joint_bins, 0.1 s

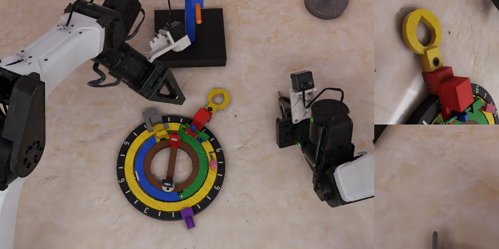R joints 16 108 25 52 -2 -1, 380 -200 25, 82 24 -52, 28 -96 -1, 10. L joints -22 134 104 -58 49 21, 377 24 68, -24 -71 -66, -59 -43 68, 30. Camera -6 -1 845, 39 0 -92, 0 -100 0

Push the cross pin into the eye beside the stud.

128 124 133 114 125 136 0 128 128 128 128 128 128 80
